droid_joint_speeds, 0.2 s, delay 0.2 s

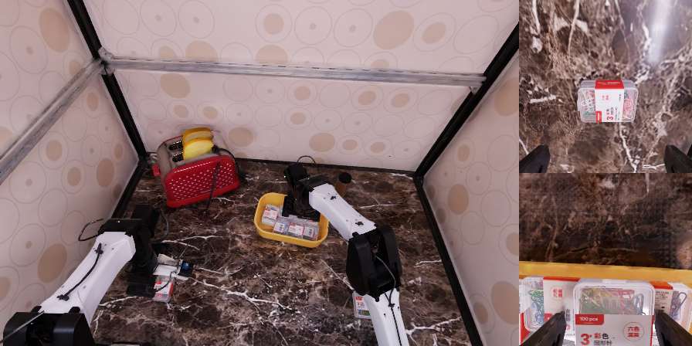R joints 28 139 121 -58 9 32, 480 -85 45, 29 -3 -96, -9 -100 0, 72. L joints 3 78 54 -67 -1 94, 207 319 93, -3 0 -100, -100 0 3, 93. Camera -44 24 859, 65 4 -76, 8 -100 2

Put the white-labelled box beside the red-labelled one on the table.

[0.00, 0.02, 0.02, -0.02, 0.00, 0.00, 0.67, 0.00, -0.01, 0.00, -0.01, 0.00, 0.00, 0.00]
